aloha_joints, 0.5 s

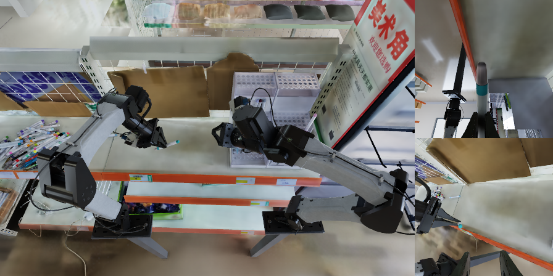R joints 57 64 66 -38 11 50, 212 -42 292, 59 57 -58, 23 -80 -55, 33. L joints -16 86 75 -73 30 -101, 240 151 183, -6 -51 -86, 99 -12 0, 9. Camera -195 -2 888, 54 0 -84, -2 -100 -1
[-0.286, 1.503, 1.300, -1.275, 0.529, -1.765, 0.10, 0.994, 1.111, 1.148, -0.663, 0.187, 0.866, 0.36]

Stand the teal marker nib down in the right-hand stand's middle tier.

[-0.303, 1.485, 1.335, -1.278, 0.594, -1.768, 0.00, 1.118, 1.406, 0.988, -0.018, 0.174, 0.906, 0.37]
